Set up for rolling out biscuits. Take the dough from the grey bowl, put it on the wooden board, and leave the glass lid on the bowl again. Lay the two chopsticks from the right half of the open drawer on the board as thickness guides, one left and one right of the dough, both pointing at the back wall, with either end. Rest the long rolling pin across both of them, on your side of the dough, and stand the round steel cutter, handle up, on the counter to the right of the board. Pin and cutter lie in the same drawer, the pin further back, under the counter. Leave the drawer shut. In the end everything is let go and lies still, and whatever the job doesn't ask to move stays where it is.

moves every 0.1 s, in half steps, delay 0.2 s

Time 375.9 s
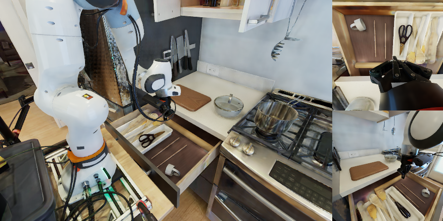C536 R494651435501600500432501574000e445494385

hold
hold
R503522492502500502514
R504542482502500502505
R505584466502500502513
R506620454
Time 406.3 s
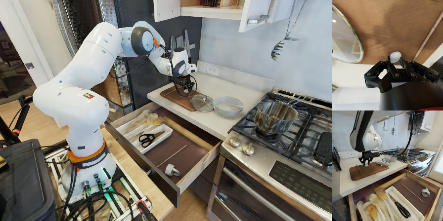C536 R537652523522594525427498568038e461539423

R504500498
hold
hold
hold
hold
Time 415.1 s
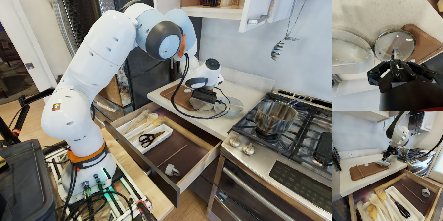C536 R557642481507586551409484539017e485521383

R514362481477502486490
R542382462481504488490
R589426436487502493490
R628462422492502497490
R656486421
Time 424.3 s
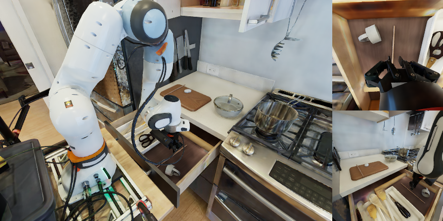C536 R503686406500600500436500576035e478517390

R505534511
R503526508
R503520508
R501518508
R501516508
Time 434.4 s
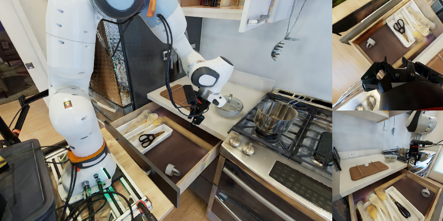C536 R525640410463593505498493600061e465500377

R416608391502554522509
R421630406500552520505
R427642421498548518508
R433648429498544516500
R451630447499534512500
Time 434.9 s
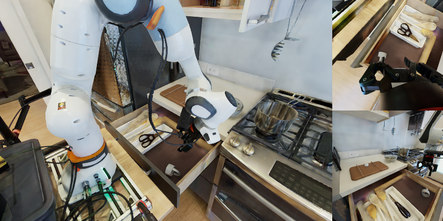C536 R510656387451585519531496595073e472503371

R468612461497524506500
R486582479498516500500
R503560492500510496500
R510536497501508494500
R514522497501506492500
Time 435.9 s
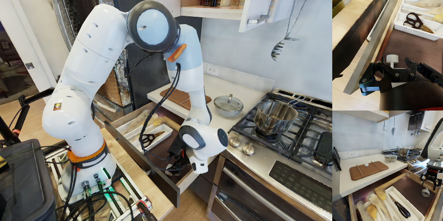C536 R501679379447580527546501589077e488518371

R501506494
R497504494
R494500495
R494498497
R496496498
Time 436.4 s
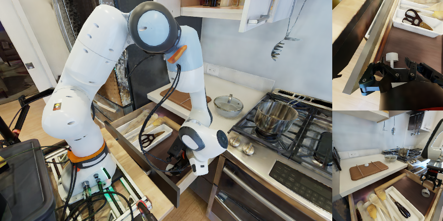C536 R502680378449581528548500588077e488518371

R498496498
R500496500
hold
R500496500
R500496500
R500496500
R500496502
R498496502
R498496502
R500496502
hold
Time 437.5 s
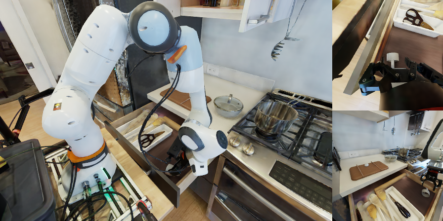C536 R502680378449581527548501588077e488518371

hold
hold
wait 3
R494518503500504500500
R489538507500506500500
R489554509500506500500
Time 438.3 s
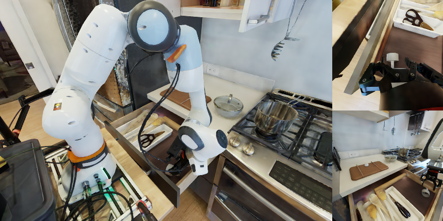C536 R502680378449582528548500588077e488518372

R489568509
R493568507
R499564506
R507556507
R513548507
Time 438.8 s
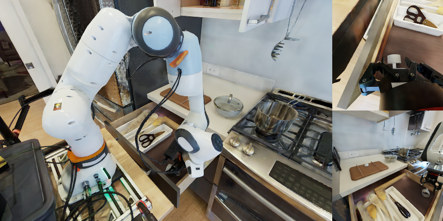C536 R498685379450582528550502586077e490521373

R513540507
R512538505
R512532505504502498460
R510530505504502498460
R510528505504502498460
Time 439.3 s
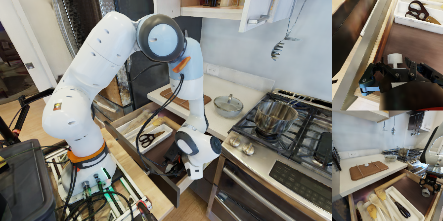C536 R498689379449582528550502586076e492525373

R510526505504502498460
R514500505504502498460
R515474508504502498460
R523426510502500496460
R529378515501500494490
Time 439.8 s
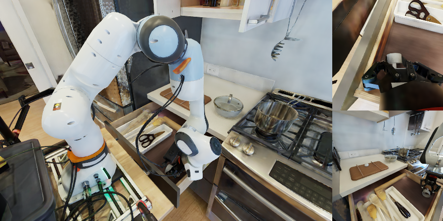C536 R498690379450582528551502586055e491524373

R535338532492498481490
R540316546485498470490
R543316571474496453490
R548324581468494441490
R554344590464494432490
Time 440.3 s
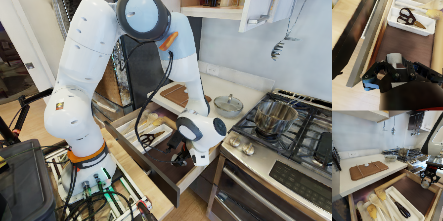C536 R509667385462589524550498586055e475507372

R559360594465494430490
R566390589468494433490
R552428563479498450490
R557450556480498456490
R552470539483500464490
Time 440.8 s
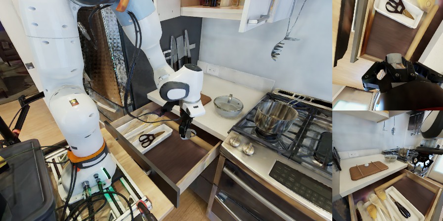C536 R521642403502600502544497590055e451491372

R571478553480500460490
R569484555483498464490
R589486575480498456490
R584496563484498462490
R610508583477496451490
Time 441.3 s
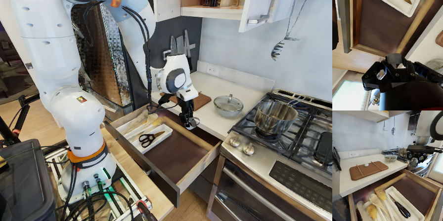C536 R527637411523597493543497590055e447491373

R633520603468496441490
R655526624461496430490
R667530641459494424490
R656548634463492430490
R641562618468492439490
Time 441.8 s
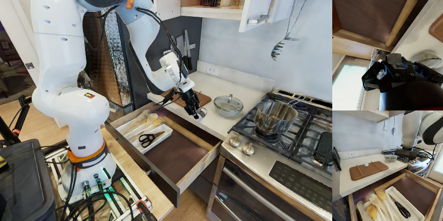C536 R544635428554581479540497592055e450499391

R610574585476492453490
R587576557483494466490
R565564534488494479490
R550552523491494485490
R538536518493494489490
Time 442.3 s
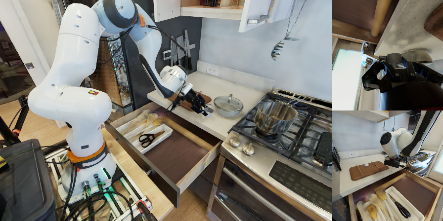C536 R557645442572563471538499592055e451516413

R531528515495494491490
R527524513495494491490
R525522512497496494490
R523520510497496494490
R521516510497496494490
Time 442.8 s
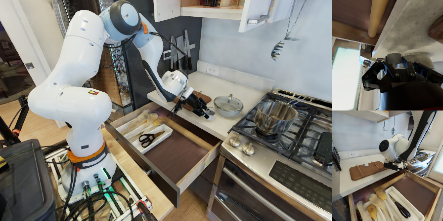C536 R560651443574560470538500592055e452523418

R521514510497496494490
R519514508497496494490
R519514508496494496490
R518514506496496496490
R514510505
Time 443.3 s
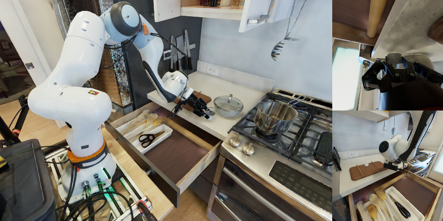C536 R561651444575559470538499593055e452524419

R510506503
R504502502
hold
R496498500
R494498499
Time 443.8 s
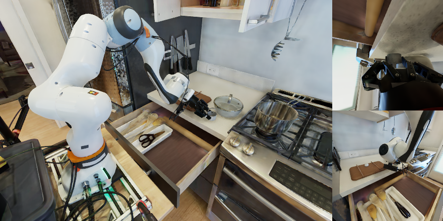C536 R564653444576557470536500593055e453527420

R494498499
R494496499
R496496500
R496496498
R496496498
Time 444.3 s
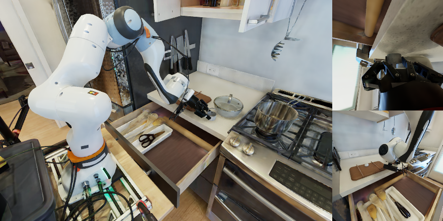C536 R563653444576558470536500593055e453527420

R498496498
R496496498
R496498498
R496500498
R496500496
R496500496
R496500496
R496500496
hold
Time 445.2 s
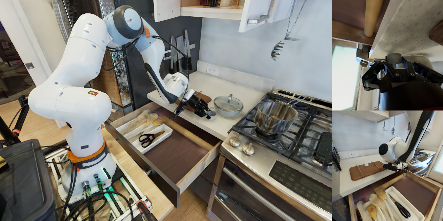C536 R563653445576558470536500593055e453527420

hold
hold
hold
hold
R500500502498498500533
R500500502498498500533
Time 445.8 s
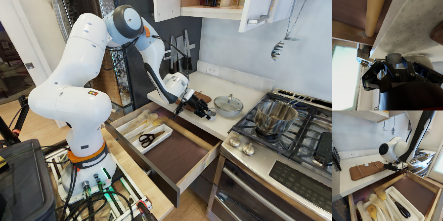C536 R563653444576558470537500593055e453526420

R500500502500500500533
R500500500500500500526
R494476503500500500516
R487452507500500500507
R473414509
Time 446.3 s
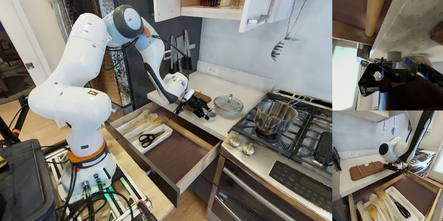C536 R563652444576558470536500593085e453525419

R459386510502502502500
R427398491511504511500
R401422468520508518500
R366464437533512529500
R341494416542516538500
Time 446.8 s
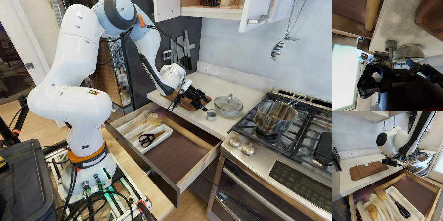C536 R557636447576559473535497593088e449513410

R328526411556518546500
R326542411562520548500
R354572427568522549500
R383596442570524549500
R429610465553526549500
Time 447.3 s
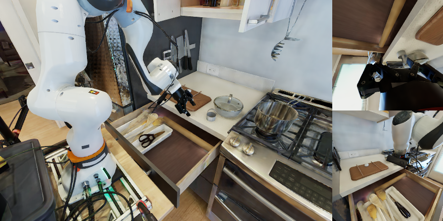C536 R531640435559580486544483588088e445499395

R470588481541520530500
R498602500536516524500e448676728
R518616518537514516500e472696722
R537632528537512512500e538682666
R562654526534508505500e609670595
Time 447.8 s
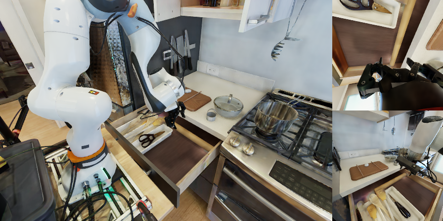C536 R515655428532595508561473575088e451504399

R570668519530506505500
R570646521524506502500
R570616527520506498500
R562578526515504493500e597578471
R550558527511504491500e566562480
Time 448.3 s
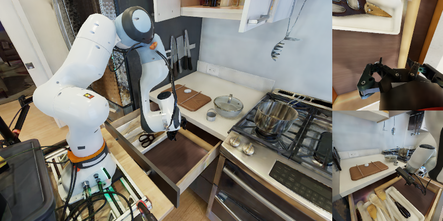C536 R517681431524594522567467567088e465528414

R536538520509504493500
R531526509507504495500
R530518501505504494500
R532514497503504494500
R530514497503506494500
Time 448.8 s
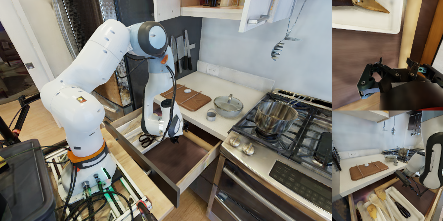C536 R520688435525593526566464566088e476534409

R528514497503506494500
R524514496503504494500
R516514498
R508510499
R504504500
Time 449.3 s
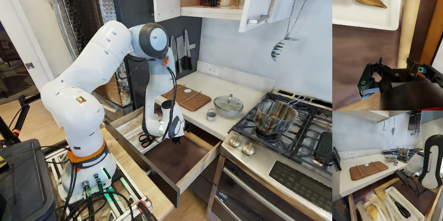C536 R523689435527592527567462564088e477536409

R502498500
R502494502
R500492500
R500494500
R500494498
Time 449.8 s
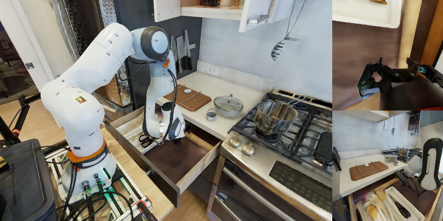C536 R524691435528592527566461564088e478538410

R498494498
R498496498
R498496496
R498496496
R498496498
R496496498
R496496498
R496498498
R494498497
R494500495
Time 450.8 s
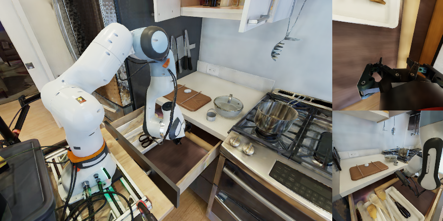C536 R525690435529592528566460564088e478538410

R496500498
hold
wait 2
R508502505
R515504512
R520506520
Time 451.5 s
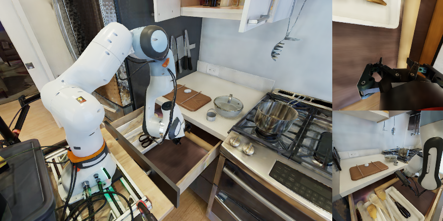C536 R524690435528592527566461564088e477538410

R528508527
R525514529e522514484
R522520526e526518484
R514524519
R513526513
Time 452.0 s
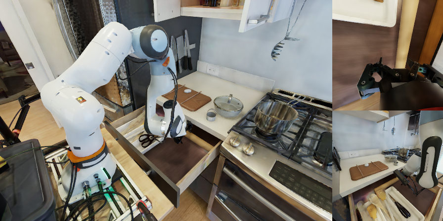C536 R526690437529592526566462565088e477537410

R511526509
R509528509
R509526511
R509524511
R511522513
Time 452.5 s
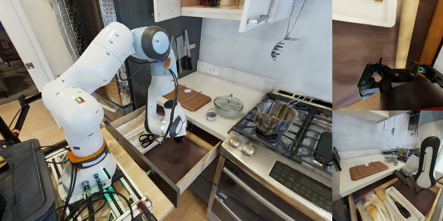C536 R527691437528593525566462565088e479538409

R511522513
R511522513
R509520509
R508516505
R506508503
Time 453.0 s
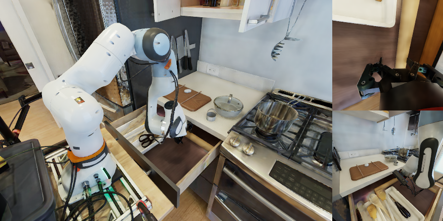C536 R527692438528592526566462564088e479539409

R500506500
R496506498
R494504495
R494504495
R494504495
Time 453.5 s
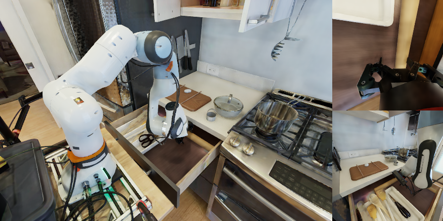C536 R529693439528592527566461564088e481540408

R485506488498500504500
R474506481497500506500
R462506474493502507500
R453504465491504511500
R444504458489506513500
R434502453486508515500
R434504453486508515500
R434504453489508513500e490470495
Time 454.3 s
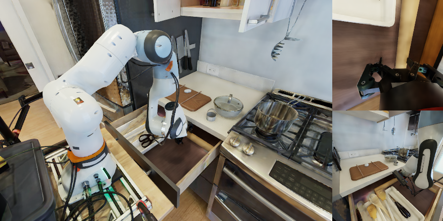C536 R527693438528592526567462563088e480539408

R438506458489508513500e490476495
R445506462491506511500
R453504469491504509500
R464502476493502507500
R473498483493500505500
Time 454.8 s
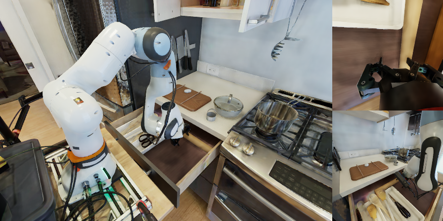C536 R520694433525594523571466561088e480538408

R483492490
R490486495
R492484495
R494484497
R494484497
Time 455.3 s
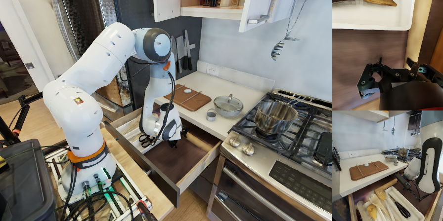C536 R518696431523595521572469562088e480538408

R496482500
R496484500
R498486500
R498492500
hold
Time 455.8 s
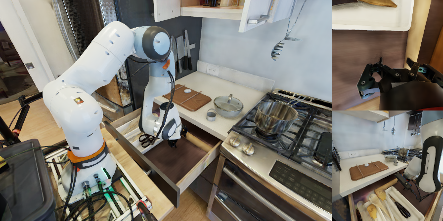C536 R517694431523595520572470562088e479536407

hold
R502504498
R502504498
R504504500
R504504500
R504504500
R504504500
R504504500
R502504500
R502504500
R502504502
R502504502
R502504502
R502504502
R502504502
R502502502
hold
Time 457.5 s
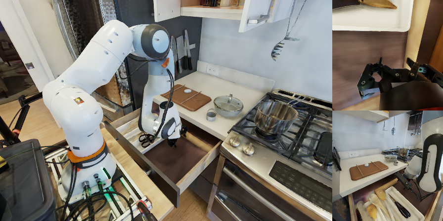C536 R517693431522595520572470562088e478535407

R496488496502498498500
R491478489502496498500
R504476500504494496500
R515476514504492496500
R520478520504492496500
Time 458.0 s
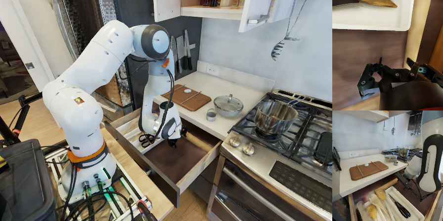C536 R517693430523595520571470563088e478535408

R526480527506492499500
R518482520504494500500e514486477
R509486511
R500490504
R494490501
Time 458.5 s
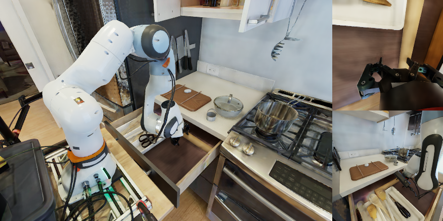C536 R522692433525594522569466565088e479535407

R492490501
R494490501
R496490502
R496492500
R496494498
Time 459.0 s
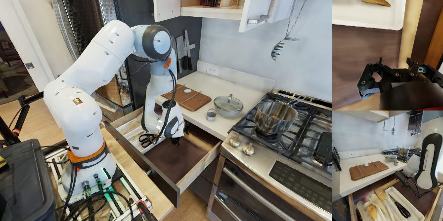C536 R522691434524594523568467565088e480535406

R494498497
R492500497
R492500497
R496500498
hold
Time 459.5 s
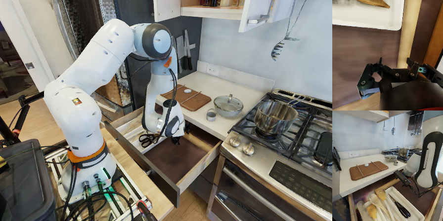C536 R522691434523594523568467565088e480534404

hold
R509500507
R515500514
R522502520
R528506525
R528512525
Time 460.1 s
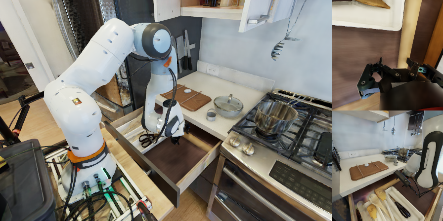C536 R521690434523595523568467565088e480533404

R526518523
R521522516
R515528512
R511530509
R509532507
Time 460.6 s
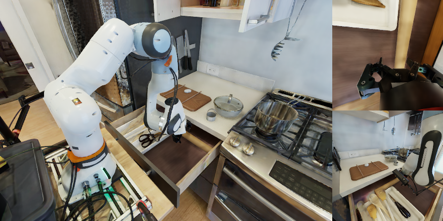C536 R524690437523595523568467566088e480533404

R509530507
R511526509
R511524509
R511522509
R509520509
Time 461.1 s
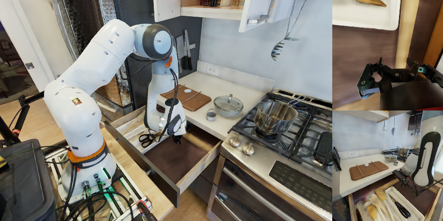C536 R524691437523595522568468566088e481535404

R507516507
R504508504
R500506502
R498504500
R496504500
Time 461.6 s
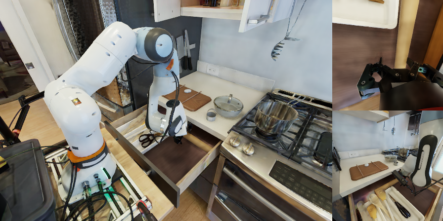C536 R526693438524594523568467566088e482537405

R496504498
R487506493
R477508486498502504500
R468508479498504504500
R461506472496506504500
